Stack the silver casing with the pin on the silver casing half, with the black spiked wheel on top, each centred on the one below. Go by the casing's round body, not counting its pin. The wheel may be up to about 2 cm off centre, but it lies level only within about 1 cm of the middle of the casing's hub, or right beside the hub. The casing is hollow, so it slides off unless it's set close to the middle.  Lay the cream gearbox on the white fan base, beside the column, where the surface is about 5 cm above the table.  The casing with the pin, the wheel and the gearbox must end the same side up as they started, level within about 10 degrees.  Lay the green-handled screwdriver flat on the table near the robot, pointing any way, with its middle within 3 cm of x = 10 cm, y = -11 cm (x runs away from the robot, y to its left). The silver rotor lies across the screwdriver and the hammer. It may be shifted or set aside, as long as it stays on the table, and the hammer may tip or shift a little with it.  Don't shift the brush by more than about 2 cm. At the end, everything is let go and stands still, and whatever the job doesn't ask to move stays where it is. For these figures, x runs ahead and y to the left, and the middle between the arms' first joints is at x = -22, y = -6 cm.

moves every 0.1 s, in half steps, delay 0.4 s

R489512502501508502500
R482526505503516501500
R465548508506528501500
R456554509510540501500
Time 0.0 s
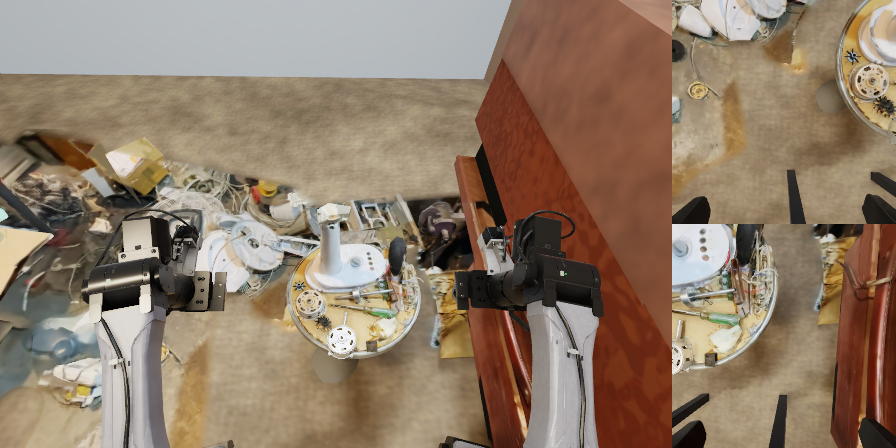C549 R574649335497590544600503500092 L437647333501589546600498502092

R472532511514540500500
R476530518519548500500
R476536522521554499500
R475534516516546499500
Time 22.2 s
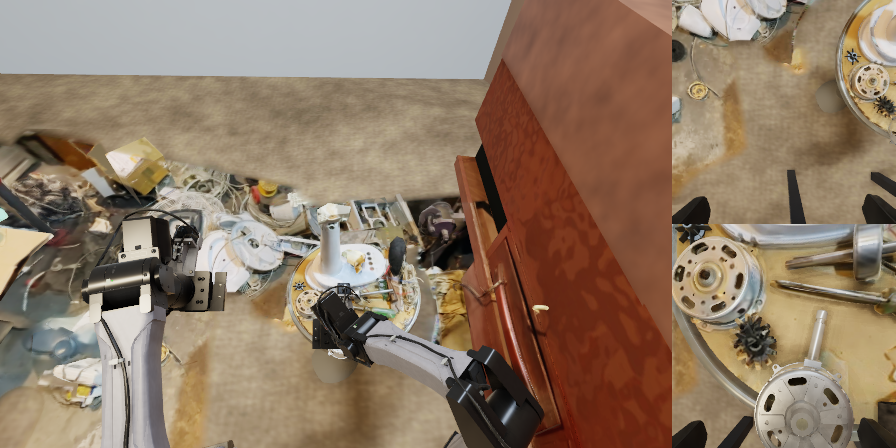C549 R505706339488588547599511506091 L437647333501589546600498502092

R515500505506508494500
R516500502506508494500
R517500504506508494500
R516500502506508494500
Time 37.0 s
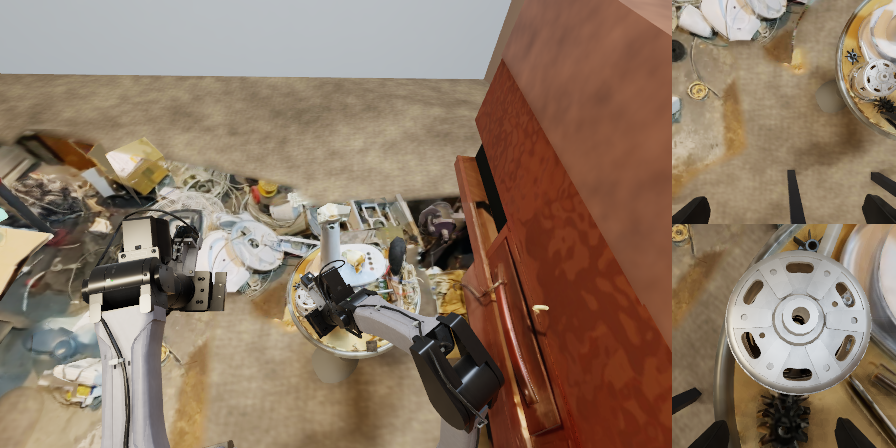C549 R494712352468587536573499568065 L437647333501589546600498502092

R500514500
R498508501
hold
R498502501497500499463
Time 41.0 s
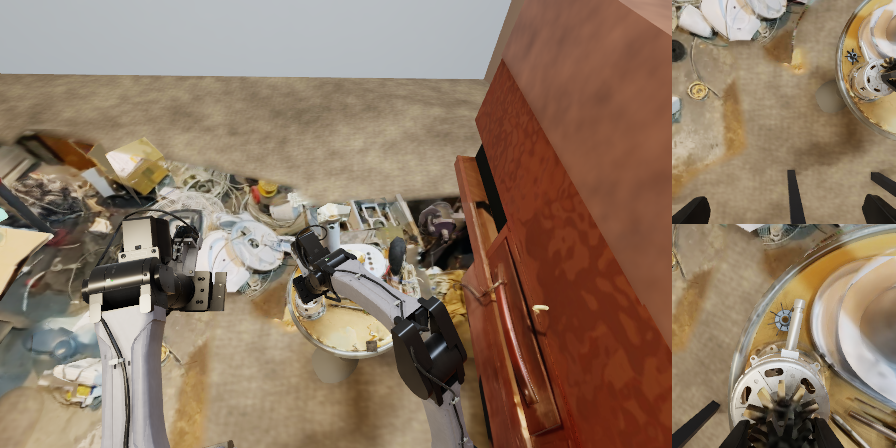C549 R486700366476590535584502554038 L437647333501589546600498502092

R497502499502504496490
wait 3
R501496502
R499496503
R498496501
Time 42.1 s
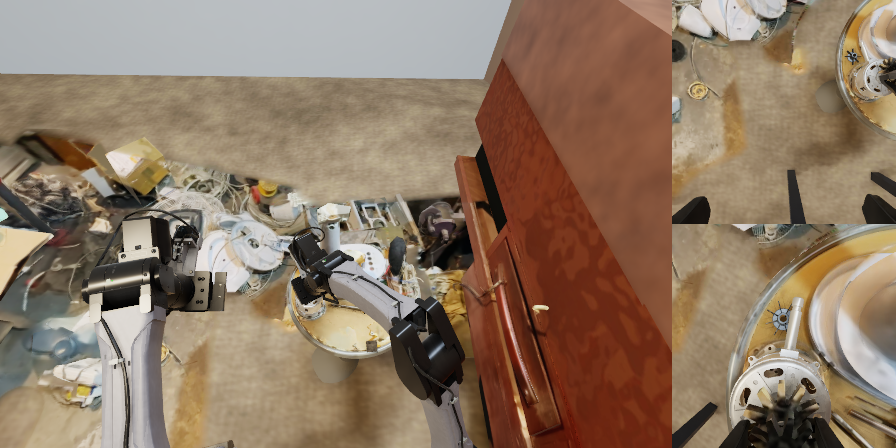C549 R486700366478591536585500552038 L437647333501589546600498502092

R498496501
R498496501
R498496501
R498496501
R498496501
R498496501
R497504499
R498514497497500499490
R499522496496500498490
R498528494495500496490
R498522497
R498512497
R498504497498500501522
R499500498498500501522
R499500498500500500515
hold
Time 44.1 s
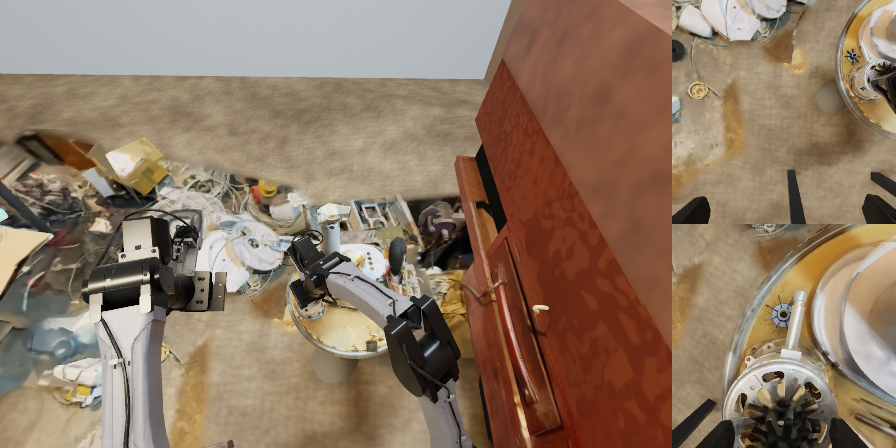C549 R486704365480592534585499552058 L437647333501589546600498502092

R514432477
R528400465
R551400450500488500500
R570402443506474501500
R586434437507462500500
R596474435503452498500
R578498452501458497500
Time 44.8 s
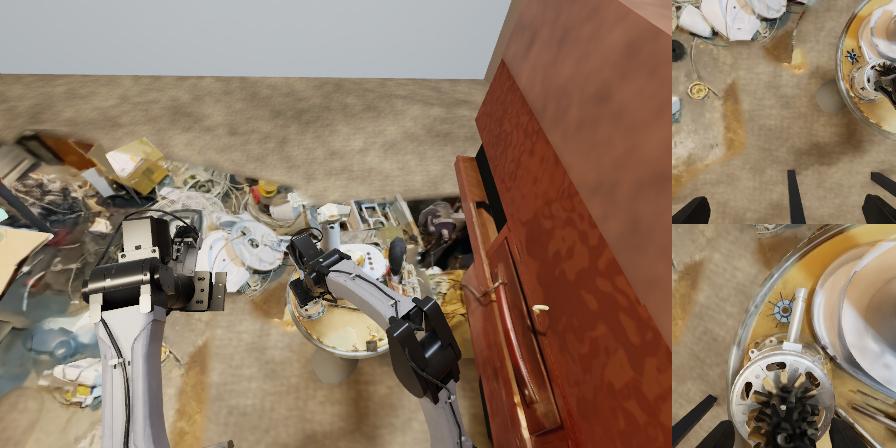C549 R487697363480592533585499553058 L437647333501589546600498502092

R570504464504452499500
R565498472509446503500
R554492477509454506500
R558490486512452507500
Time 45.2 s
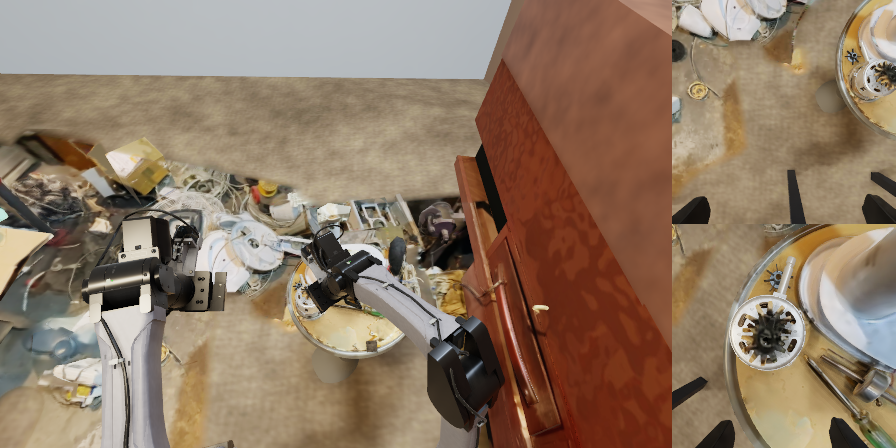C549 R501690355477592532576497565058 L437647333501589546600498502092

R559494492513448508500
R554500488510452508500
R561504494510450508500
R558504501512446507500
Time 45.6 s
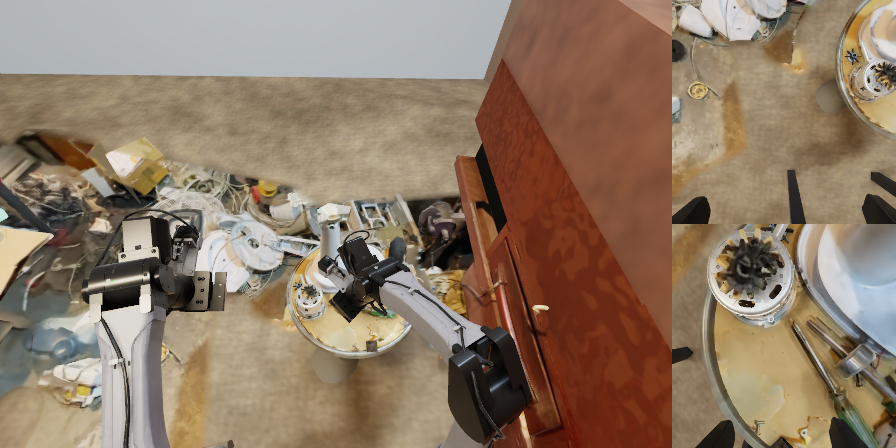C549 R510693353473592528564495576058 L437647333501589546600498502092

R552504499510450508500
R556518502509446506486
R549532499506444506486
R536536493502450506492
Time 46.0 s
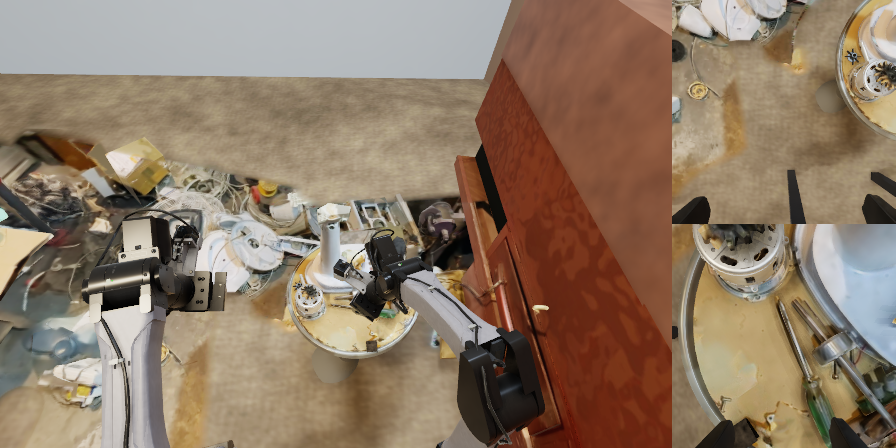C549 R521695354468591525549494587058 L437647333501589546600498502092

R517542494499462506500
R499536496498474508500
R494532499498482508500
R495530503499488510500
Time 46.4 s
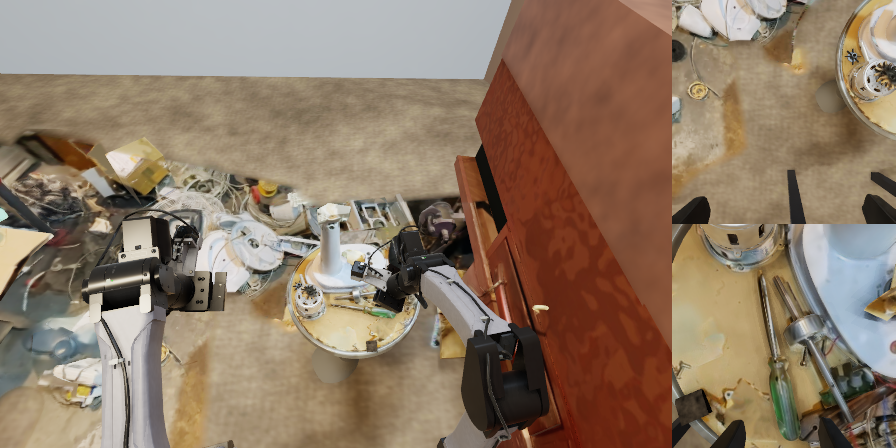C549 R532697359464590524532488594045 L437647333501589546600498502092

R498524504499492510500
R497514499499494510500
R496514498499494510500
R495514496499494510500
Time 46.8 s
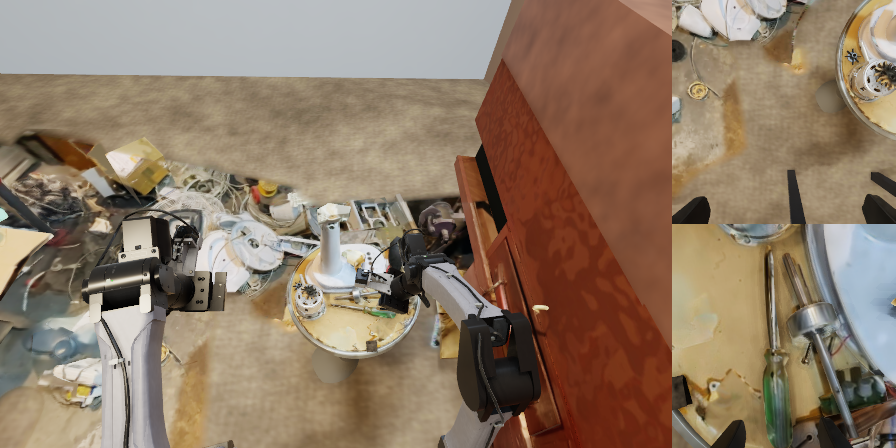C549 R533704360462591519521489597045 L437647333501589546600498502092

R495518496497496509500
R494522494497496509500
R496522493497496509500
R495516492497496509500
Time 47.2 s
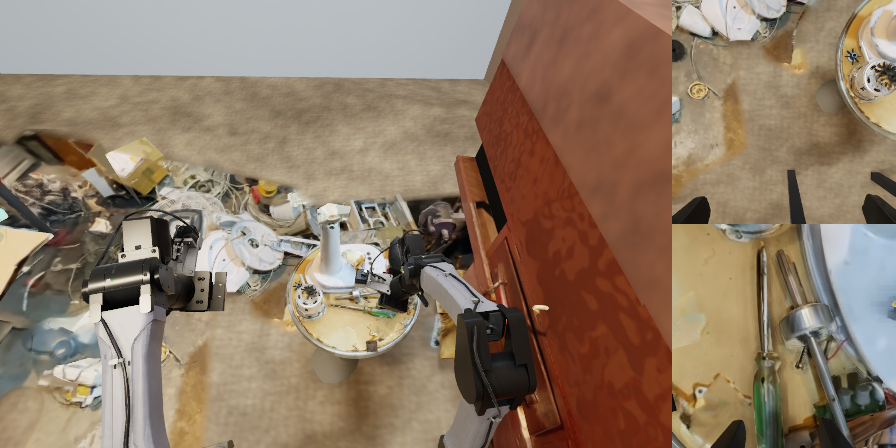C549 R533706362461590520520487597045 L437647333501589546600498502092

R496512486495496508500
R496510483494496509500
R496508483494496509500
R496508483494496509500
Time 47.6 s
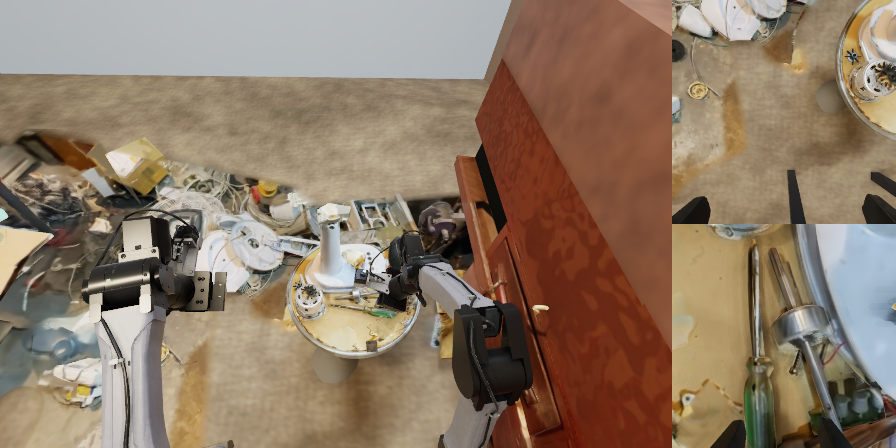C549 R533708364461590520520487597045 L437647333501589546600498502092

R496508483494496509500
R496506483494496509500
R496506483494496509500
R499508484495496508500
R499508484494496506500
R502508484496496505500
R501508483496496505500
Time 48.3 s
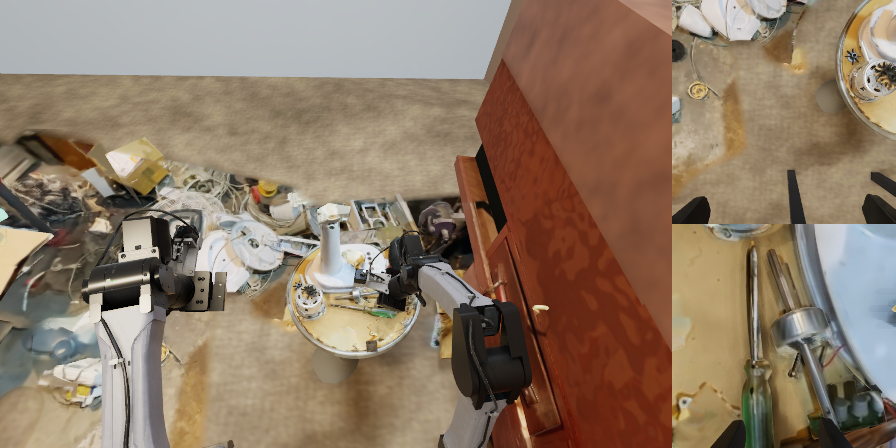C549 R532708364460590520520487597045 L437647333501589546600498502092

R501508483496496505500
R501508483494498506500
R501508483494498506500
R501508483494498506500
R501508483494498506500
R501508483496498505500
R500508486495498503500
R499504491
R499498496
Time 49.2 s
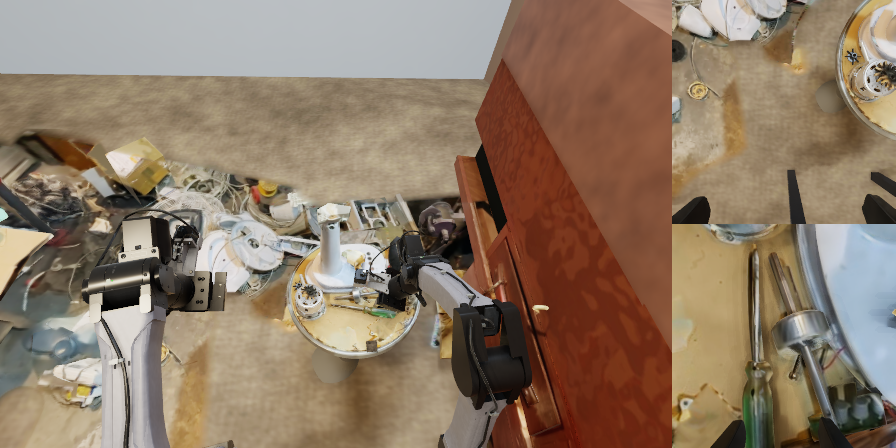C549 R532708364459589520519487597045 L437647333501589546600498502092

R499498496
R499500496
R499500496
R499500496
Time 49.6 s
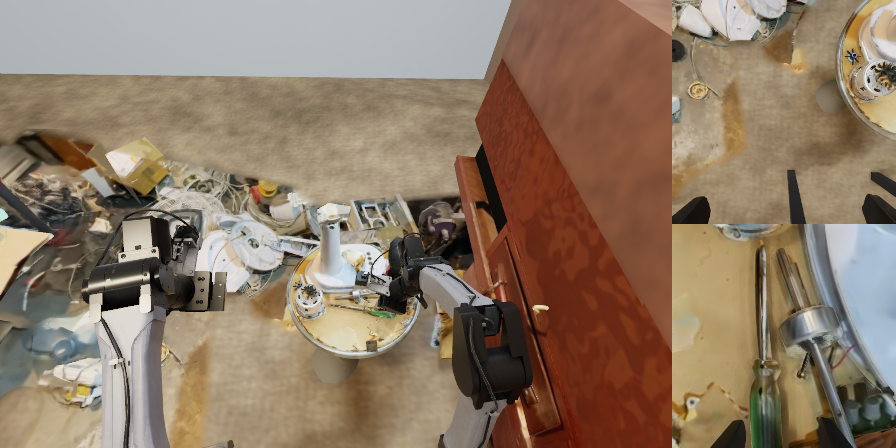C549 R532709362458589518520489597045 L437647333501589546600498502092

R500510493496494501500
R503522491493492500500
R504542488488492500500
R505552485484492498500
R503550486486494500500
R500542486486496500500
R501526490490498499500
R502518492493498500500
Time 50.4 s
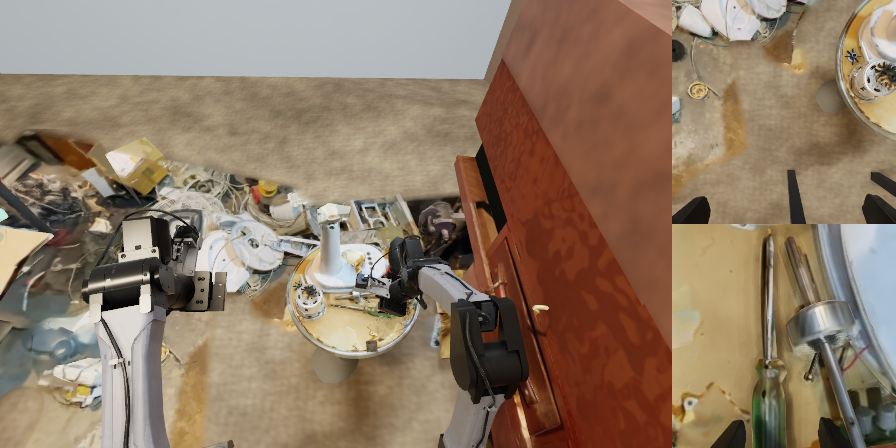C549 R533714361458590514517493598045 L437647333501589546600498502092

R501508494
R501504497
R501502497496500501469
R501500497496500501469
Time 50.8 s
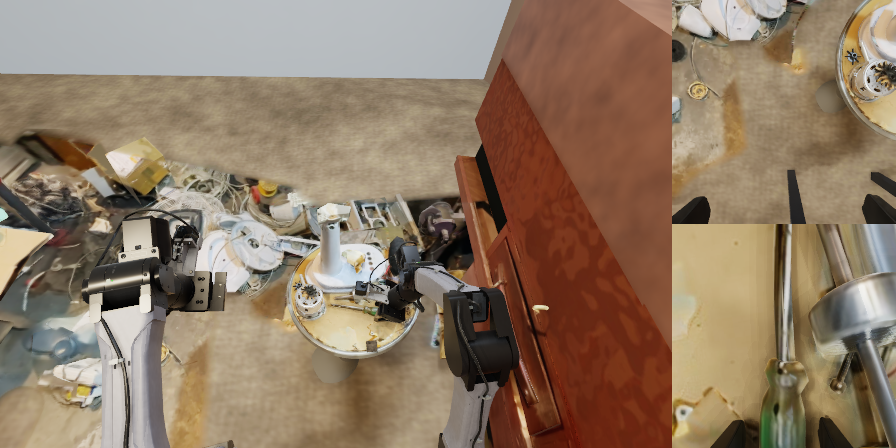C549 R533721359459591507515500599045 L437647333501589546600498502092

R501500497497500499484
R502500499497500499490
R502500499497500499489
R501500497497500499489
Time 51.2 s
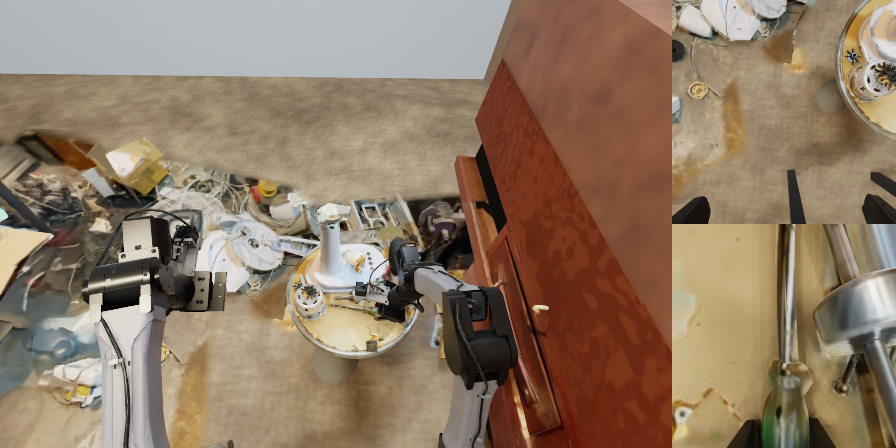C549 R533722359458591506515500599028 L437647333501589546600498502092

R502484499
R502468499
R504456483
R507446467
R493442449500490500490
R481440438502478499490
R480454447500480500490
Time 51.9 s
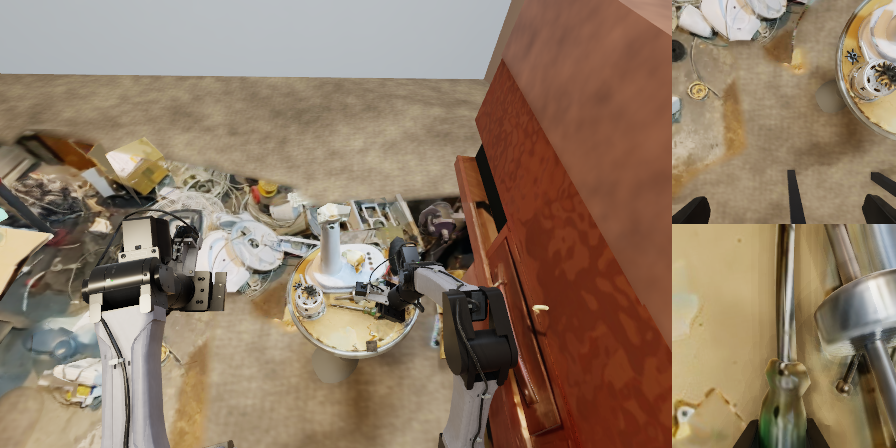C549 R533721359458591505515501599025 L437647333501589546600498502092

R473478448497476499490
R469492449496474498490
R473492455497476499490
R483498466497484499490
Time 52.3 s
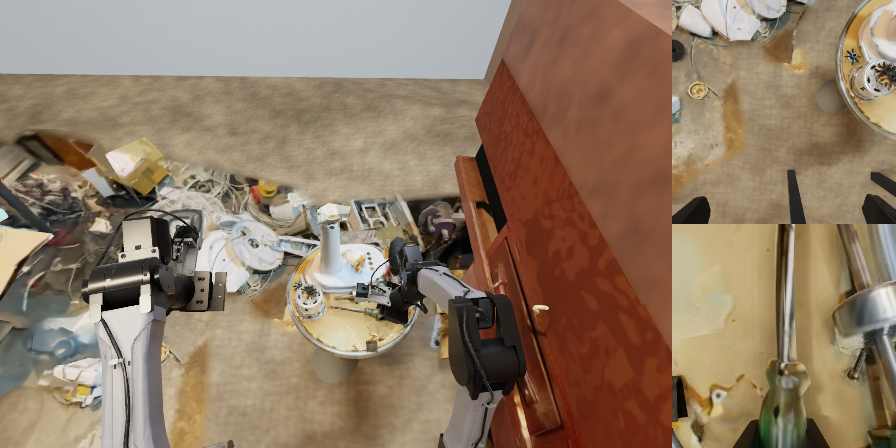C549 R533716355458591505512500599025 L437647333501589546600498502092

R491504472497490499490
R495510477496494501490
R494510483
R491510489
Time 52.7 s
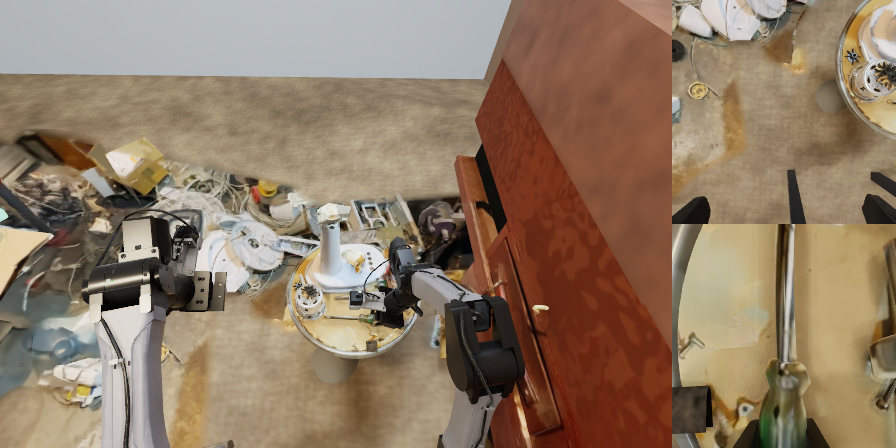C549 R529717351459591501501500600025 L437647333501589546600498502092

R492514491
R492518488
R492520488
R492516488
